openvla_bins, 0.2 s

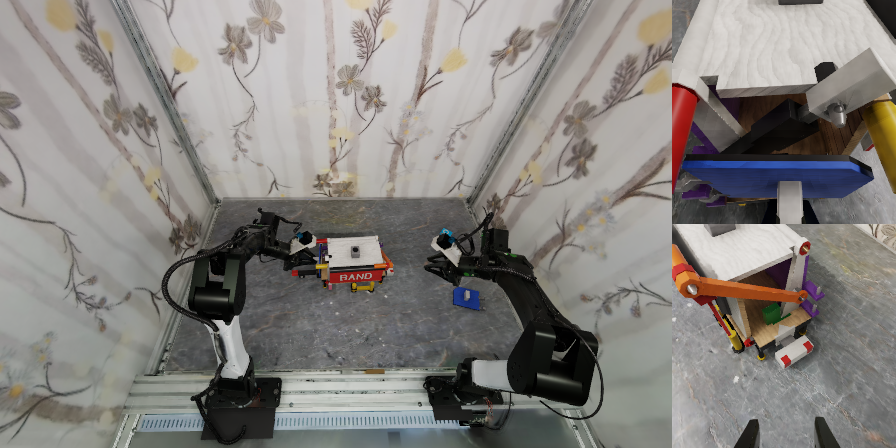R 287 122 835, -72 5 69, 49 -67 55, 30. L -76 120 911, 86 33 39, 0 77 -64, 12. Camera 893, 1 -64 -77

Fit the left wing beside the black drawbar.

128 128 128 128 128 128 82 128 130 130 128 128 126 0
